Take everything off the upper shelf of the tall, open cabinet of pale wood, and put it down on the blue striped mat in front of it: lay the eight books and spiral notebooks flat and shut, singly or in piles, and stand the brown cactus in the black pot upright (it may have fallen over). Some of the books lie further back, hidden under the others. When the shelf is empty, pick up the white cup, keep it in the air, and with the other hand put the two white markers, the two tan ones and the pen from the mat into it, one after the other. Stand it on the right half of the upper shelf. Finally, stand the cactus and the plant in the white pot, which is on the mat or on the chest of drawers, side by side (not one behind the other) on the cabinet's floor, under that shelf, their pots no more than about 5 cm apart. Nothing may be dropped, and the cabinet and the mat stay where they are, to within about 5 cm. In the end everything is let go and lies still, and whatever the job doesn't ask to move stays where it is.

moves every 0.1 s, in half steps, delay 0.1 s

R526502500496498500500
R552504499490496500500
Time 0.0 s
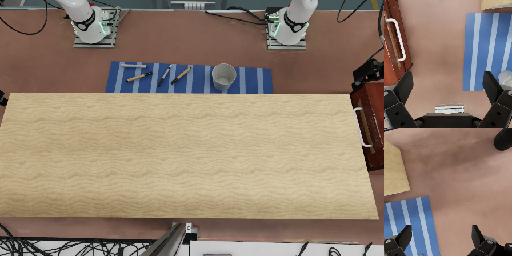C572 R353654321503600494403504524088e360593444 L616643325499600496400500507089e621592445

R602508497482492500500
R642510500474490500500
R670510512468490500500
R680506522466488502500
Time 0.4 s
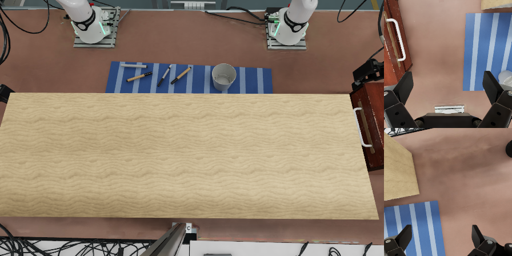C572 R367657317504599487402506520088e361592446 L616643325499600496400500507089e621592445

R676506528464488504500
R670506528464488504500
R666508524462488504500
R664508518464488504500
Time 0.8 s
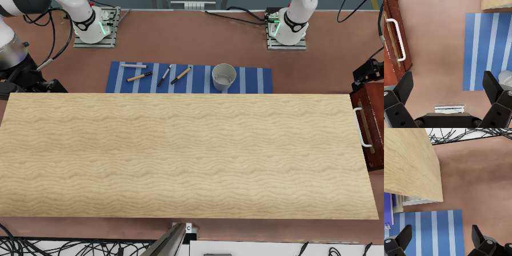C572 R397659317505595471401509511088e365590453 L616643325499600496400500507089e621592445

R664508516464488502500
R666506512464488502500
R668506508464488502500
R670508504464488502500
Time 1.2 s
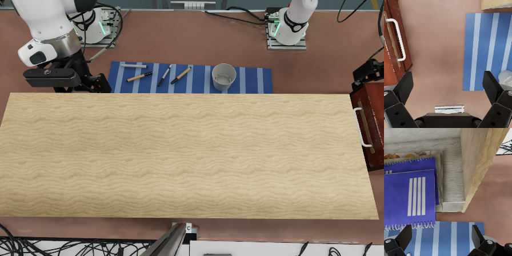C572 R424661319506589455400509503088e368590455 L616643325499600496400500507089e621592445

R676512496464486500500
R682516490464486498500
R684516486466486498500
R688514482466486498500
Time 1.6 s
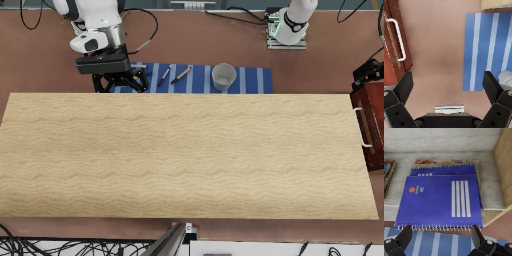C572 R450663321508579439400507495088e373591452 L616643325499600496400500507089e621592445

R694510478468486498500
R698508474466484496500
R700506474466484496500
R700508474466486496500
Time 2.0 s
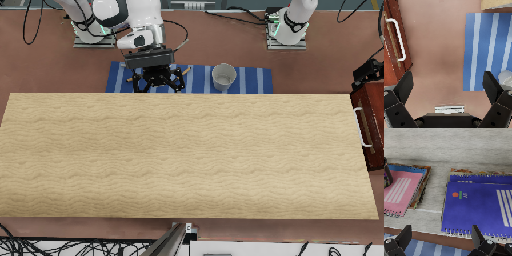C572 R477666321513568428401504486088e381596442 L616643325499600496400500507089e621592445

R698506472466488498500
R696506472466488500500
R669502446470492500500
R643498420472494498500
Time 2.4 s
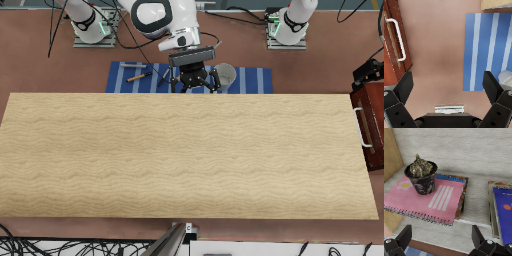C572 R505669320520556420403502477088e394606432 L616643325499600496400500507089e621592445

R591492399480498498500
R551488387486500498500
R523486414490500500500
R513482446492500500500
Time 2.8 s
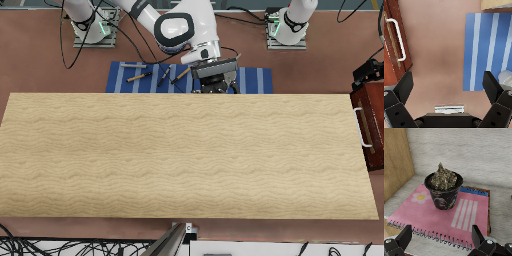C572 R518671310522550416403501475088e404618425 L616643325499600496400500507089e621592445

R512482474
R510482490
R508482494
R508486496
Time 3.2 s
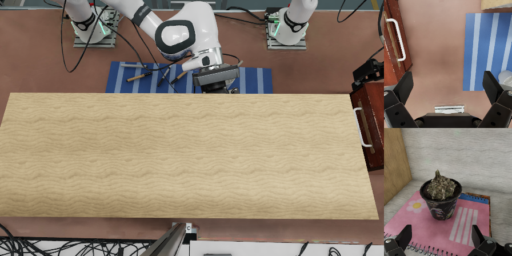C572 R519670305521548415403501476088e406622422 L616643325499600496400500507089e621592445

R508490496
R506494498
R506500498
hold
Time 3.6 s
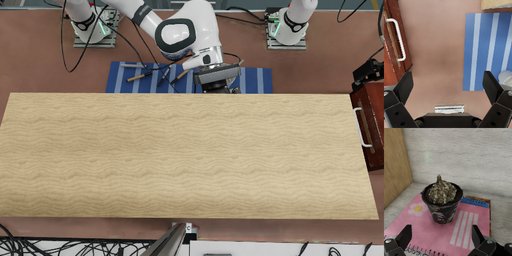C572 R519668305522547415403500475088e406622422 L616643325499600496400500507089e621592445

hold
hold
hold
hold
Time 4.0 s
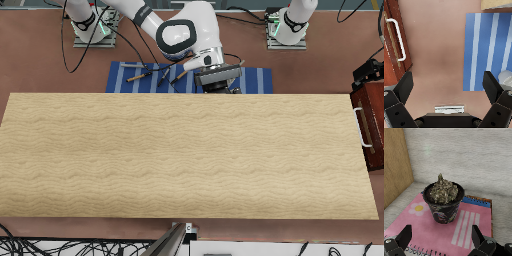C572 R520669304522548415403500475088e406623422 L616643325499600496400500507089e621592445

R498496500
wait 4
R502504482
R508506462
R513512444
R519518432
R521526428
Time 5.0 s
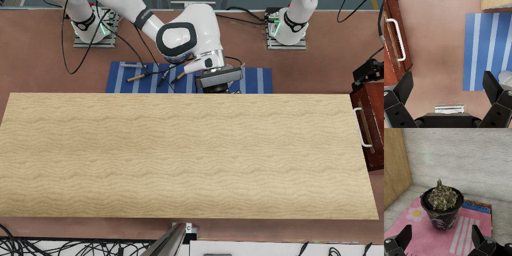C572 R520668300522546414403498475088e408626420 L616643325499600496400500507089e621592445

R521528428
R521526432
R521524438506502496500
R515518456506502496500
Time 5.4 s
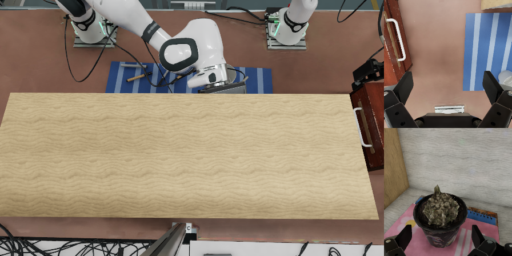C572 R523671291522546414403497474088e412638415 L616643325499600496400500507089e621592445

R510514474504502496500
R506510488504502496500
R502504496506502496500
R500500500506502496500
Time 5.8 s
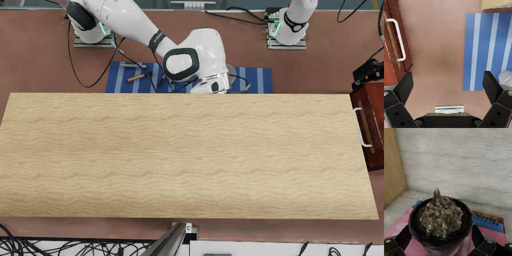C572 R524673286522545414404497474088e415648413 L616643325499600496400500507089e621592445

R498500500506502496500
R498504500506502498460
R498508500506502500460
R500508500504500500460
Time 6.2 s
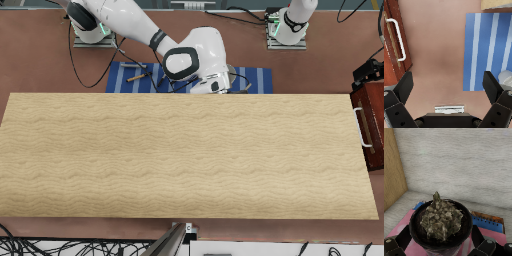C572 R524672287522546414403499475080e416649413 L616643325499600496400500507089e621592445

R500506498502500500460
R500506498500500500460
R500506500500500500460
R500506500500500500460
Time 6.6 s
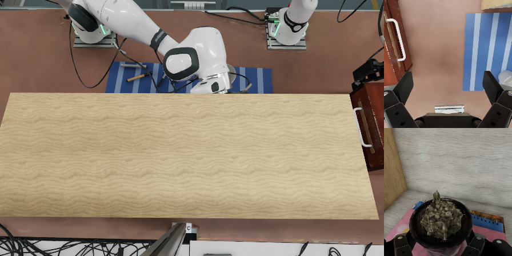C572 R524672286522547415403499475070e416650413 L616643325499600496400500507089e621592445

R500506500
R500506500
R500506500
R500506500
R500506500
R500506500
R500506500
R500506500
R500506500
R500504500
R500504500
R500504500
R500504500
R500504500
R500504500
R500504500
R500504500
R500484512
R500462524
R501456568
R501458574
R495452618
R486448652
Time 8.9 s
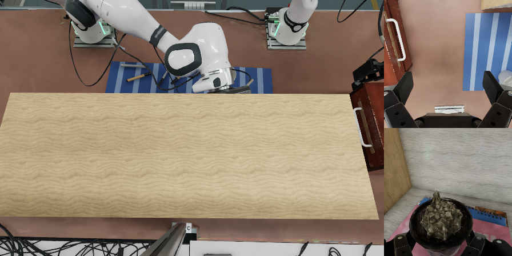C572 R527672292523548415403501475070e415644415 L616643325499600496400500507089e621592445

R476444680
R450462691496510502490
R422480687496520504490
R386520659494534504490
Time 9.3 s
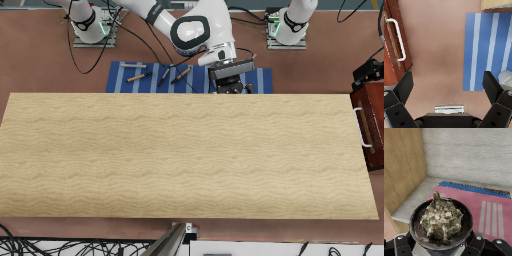C572 R530673315523549416403502475070e412626424 L616643325499600496400500507089e621592445

R366548634494544504490
R355570602492550504490
R357578580490552502490
R363580552490554502490
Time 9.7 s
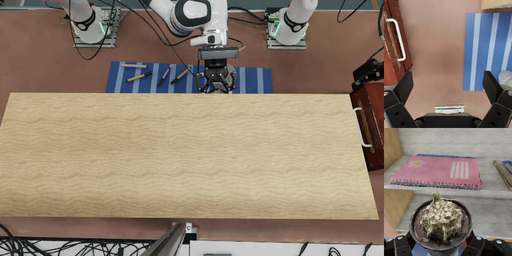C572 R515688335502552414400500498070e409614435 L616643325499600496400500507089e621592445

R368580532488554500490
R376582505490554500490
R382592485492556498490
R392596459494554498490
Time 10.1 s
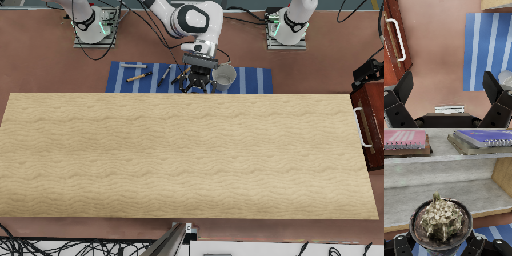C572 R494707340477549416403498526070e412616436 L616643325499600496400500507089e621592445

R399596439494554498490
R413590419494552498490
R421586405494552498490
R441582413496542496490
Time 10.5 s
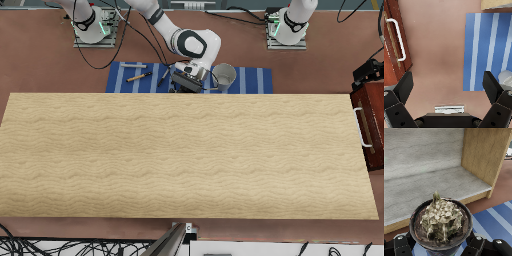C572 R476726333455548425414498551070e417627430 L616643325499600496400500507089e621592445

R457578424496534496490
R481570452496524496490
R498562472494516498490
R512544488494510498490
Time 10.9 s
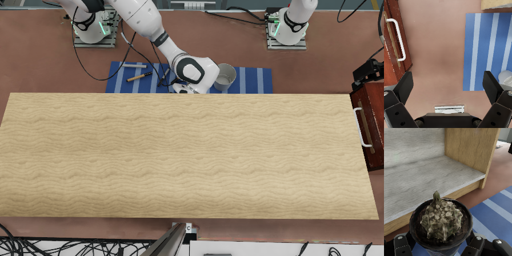C572 R467744323444549433423498563070e421642423 L616643325499600496400500507089e621592445

R516530494494506498490
R516508494494504498490
R516494494494502498490
R516500496
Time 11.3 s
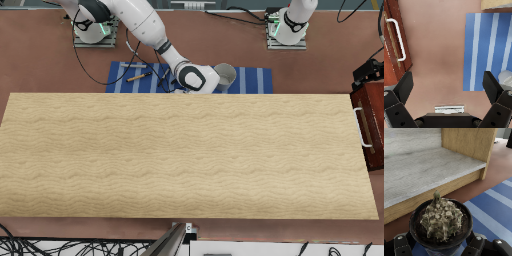C572 R466752322442547434425498566070e423650421 L616643325499600496400500507089e621592445

R516508496
R516508496
R516508496
R514508496
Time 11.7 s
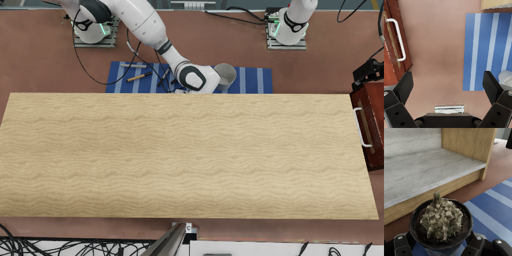C572 R466752322441547434425498566070e424651422 L616643325499600496400500507089e621592445

R514508496
R514508496
R514508496
R514508496
R514508496
R514508496
R514508496
R514508496
R514508496
R514508496
R506504498500500498490
R498500500500500500490
R498500500500500500518
R498500500500500500518
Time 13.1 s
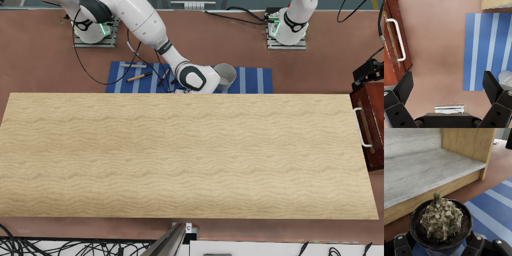C572 R466752322441546434425498566070e424652422 L616643325499600496400500507088e621592445

R500500500500500500518
R500498500500500500514
R504488498
R510480496
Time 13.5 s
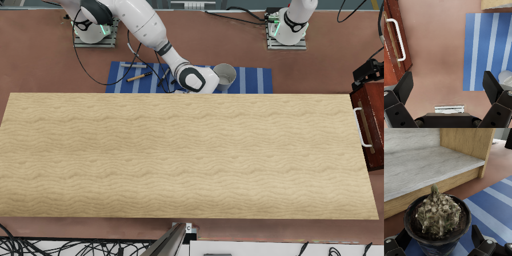C572 R465755323440546434425497566087e424653422 L616643325499600496400500507088e621592445

R510478496
R508480498
R504484500
R500490502
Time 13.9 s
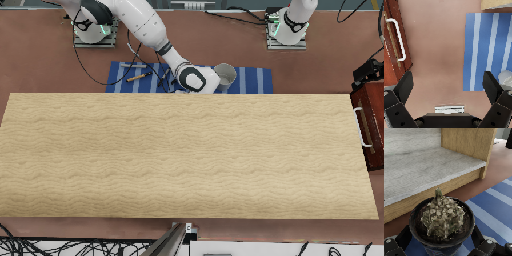C572 R466753322441546434425498566087e424653422 L616643325499600496400500507088e621592445

R498494504
R496498504
R506486516
R516470530
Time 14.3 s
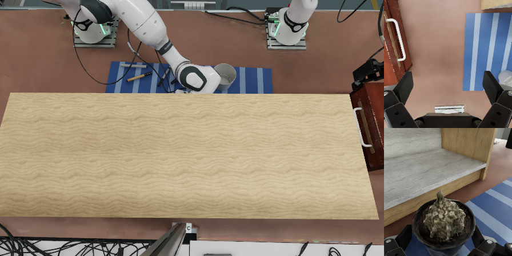C572 R467752322441546434425499566087e424652422 L616643325499600496400500507088e621592445

R531440544
R537414556
R531374556504500504500
R521348552508498504500
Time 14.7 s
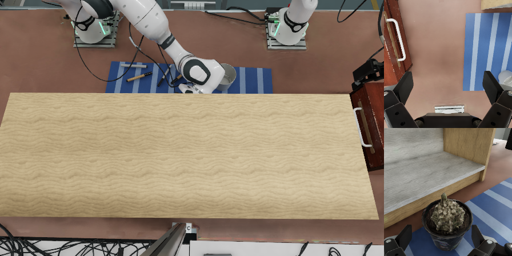C572 R472745326442547433424500565087e424647425 L616643325499600496400500507088e621592445

R490340536534488502484
R460342522556478501484
R430350509572466495468
R414358499578456487482
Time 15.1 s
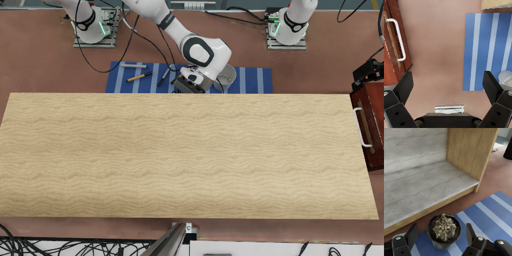C572 R475722331445557438421489560072e418631429 L616643325499600496400500507088e621592445

R406360497572444477469
R404360501564438469484
R412366507546434463482
R418370511530436462495
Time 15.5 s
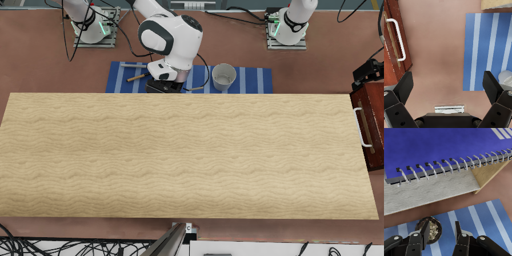C572 R463700328469584455407483531040e395608431 L616643325499600496400500507088e621592445

R436400503516448468495
R452428495508460478500
R476464480504474488500
R498490464502484496500
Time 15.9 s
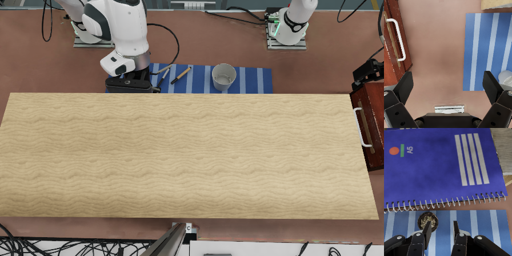C572 R452683326496591459400498507036e379596441 L616643325499600496400500507088e621592445

R511504452502490498500
R517508442502492500500
R523508428502492498500
R523508418502494498500
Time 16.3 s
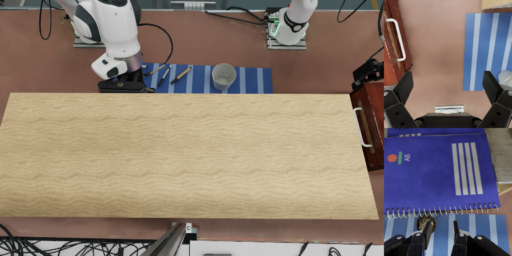C572 R450682323498591459400499503036e377596441 L616643325499600496400500507088e621592445

R521508416
R519508418
R517506434
R513506452
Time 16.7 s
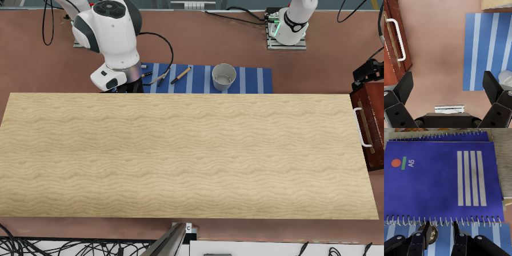C572 R451683315500591459400501502036e379598435 L616643325499600496400500507088e621592445

R512484478492496502500
R510462496484496504500
R508438490466496504500
R506420486450498505500
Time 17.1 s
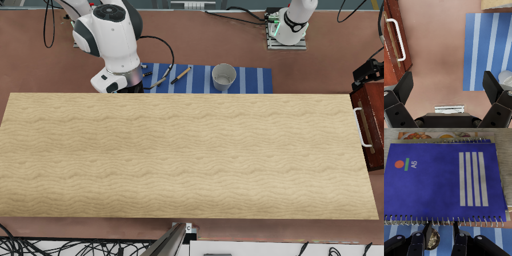C572 R452681311501590456400501501036e379599434 L616643325499600496400500507088e621592445

R499438440444500505500
R495464396444500503500
R494488356458500502500
R500506328472498502500
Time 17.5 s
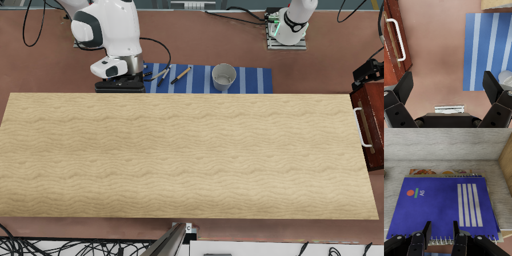C572 R451671304500574433400501502036e379598436 L616643325499600496400500507088e621592445

R512514308484498502500
R524514294488498502500
R528526304494496504500
R524538320500496502500
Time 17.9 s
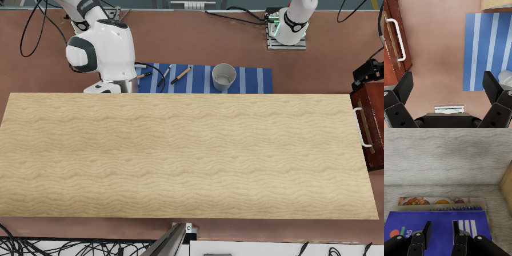C572 R449672282499569427400501502036e382606424 L616643325499600496400500507088e621592445

R516556346508498502500
R513566370512500502500
R511566392514502502500
R507564408514502500500
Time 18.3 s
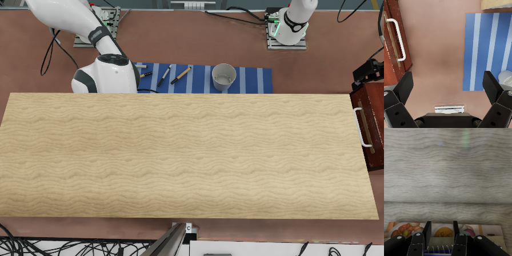C572 R451678264499571430400499500036e388623409 L616643325499600496400500507088e621592445

R503552430510502498500
R497544448
R492536464
R490532476
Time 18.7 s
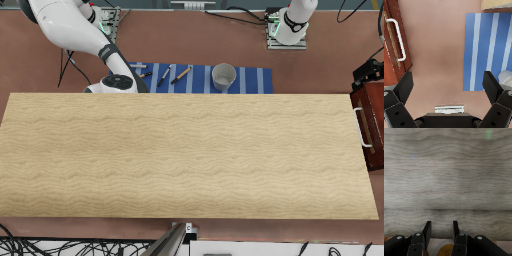C572 R453685256500574432400500500036e391636402 L616643325499600496400500507088e621592445

R490530484
R490530486
R490526486
R490524486
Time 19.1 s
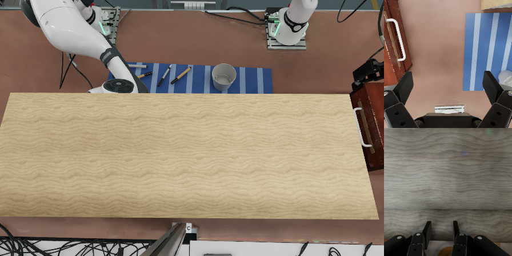C572 R453688255499574433400500501036e391639401 L616643325499600496400500507088e621592445

R490520486
R490518486
R490516486
R490516486
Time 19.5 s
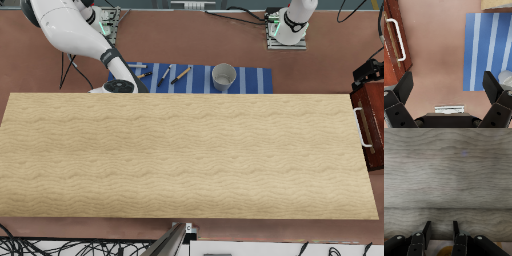C572 R453688255499574433400500501036e391639401 L616643325499600496400500507088e621592445

R490514486
R492512488
R492510492
R494512496
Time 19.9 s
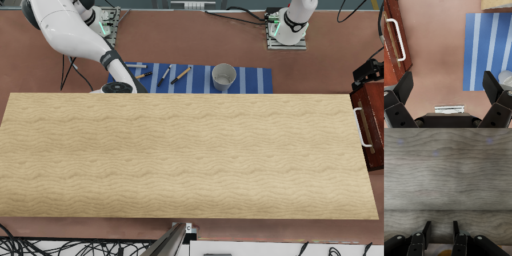C572 R453689254500574433400501501036e391641400 L616643325499600496400500507088e621592445

R496512498
R496510500
R498510502
R498510502
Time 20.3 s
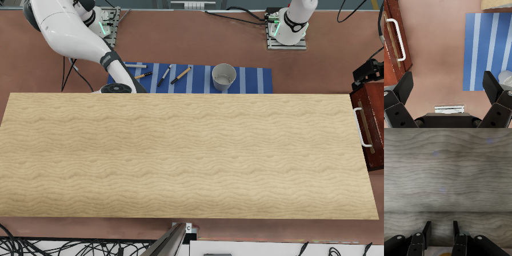C572 R452689253500574433400501501036e391642400 L616643325499600496400500507088e621592445

R498510502
R498510502
R498510502
R498510502
R498510502
R498510502
R498510514502500502500
R498508526506500502500
R498508536508500502500
R499506548510500502500
R497506558512500502500
R497506564514500504500
R497506566514500502500
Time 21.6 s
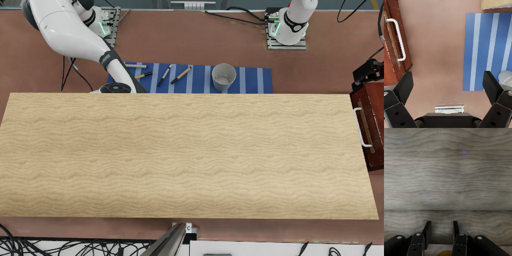C572 R452689254500575434400501500036e391641400 L616643325499600496400500507088e621592445

R497506564512500502500
R497506562512502502500
R497506562512502502500
R497508564510502502500
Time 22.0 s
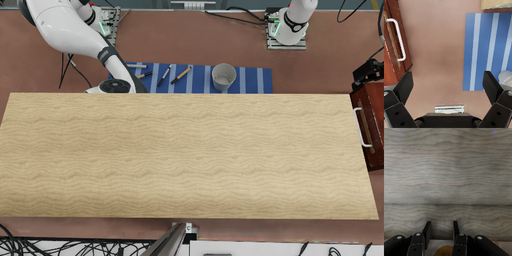C572 R452689257500576436400500500036e390637401 L616643325499600496400500507088e621592445

R497508564510502502500
R497510566510502500500
R497510566510502500500
R497510566510502500500
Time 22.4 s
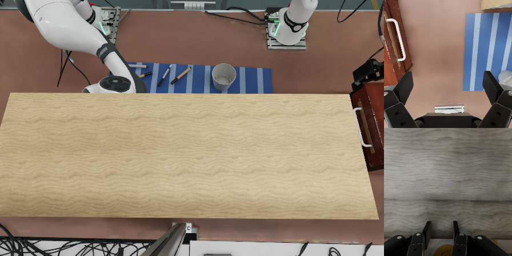C572 R452688259500577436400500500036e389634402 L616643325499600496400500507088e621592445

R497512566510502500500
R497512566510504500500
R497514566512504500500
R497514568512504500500
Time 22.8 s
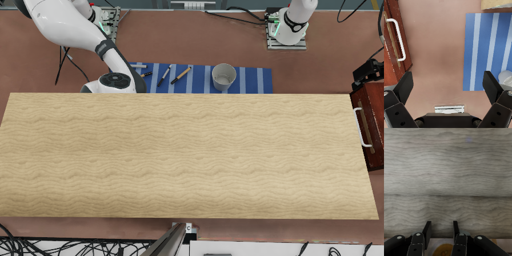C572 R452688262500578437400500499036e388631404 L616643325499600496400500507088e621592445

R497514568512504500500
R497514570512504500500
R497514570512504498500
R497516566510504498500
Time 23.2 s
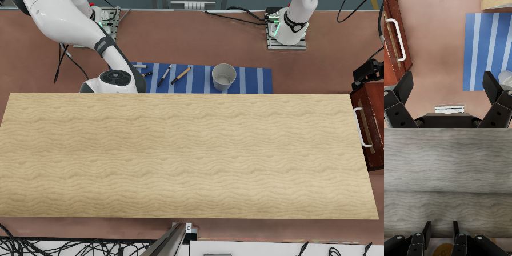C572 R452688264500578438400499499036e388629405 L616643325499600496400500507088e621592445

R497516562510504498500
R497514546508504498500
R496514530508504498500
R496514518506504498500
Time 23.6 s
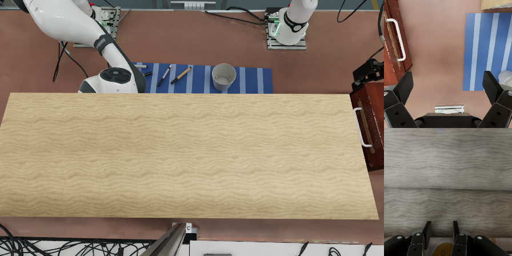C572 R453688265500579438400499499036e388628405 L616643325499600496400500507088e621592445

R496512506506504498500
R496512506506504498500
R496512506506504498500
R498508510
R500504512
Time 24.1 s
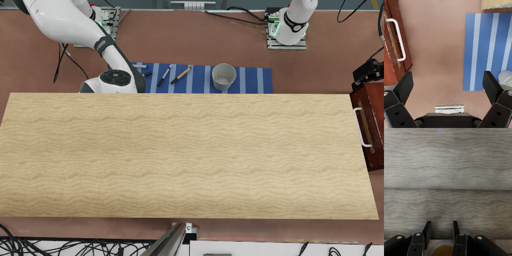C572 R452689264500579439400499500036e388629405 L616643325499600496400500507088e621592445

R500502514
R500502514
R500502514
R500502514
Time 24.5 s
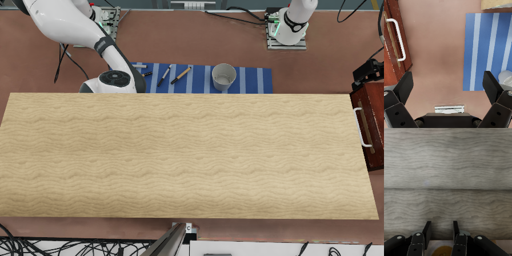C572 R452689264500579439400500500036e388629405 L616643325499600496400500507088e621592445

R500502514
R500502512
R500502512
R500502512
R500502512
R500478506492500502500
R500452500484500502500
R500416534476500502500
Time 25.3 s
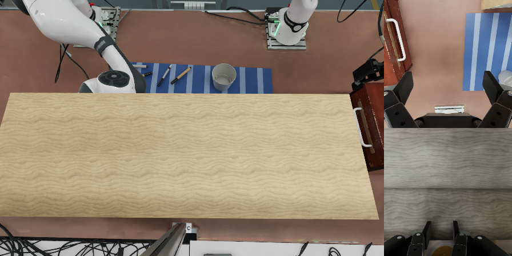C572 R452689264500580440400500501036e388628405 L616643325499600496400500507088e621592445

R501380570468500502500
R493378622464494508500
R482388666466490514500
R472418698470484520500
